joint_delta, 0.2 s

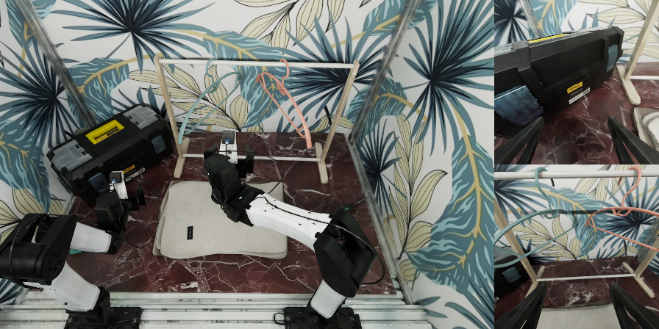R joints 50 92 67 14 53 9, 400 -50 294, 99 -7 -13, -8 -100 -1, 84. L joints -3 92 20 58 -15 4, 392 325 102, 94 20 -26, 18 -98 -12, 89. Camera -144 -86 884, 63 -1 -77, 0 -100 1

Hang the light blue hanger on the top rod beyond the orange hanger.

R550600711337563540499
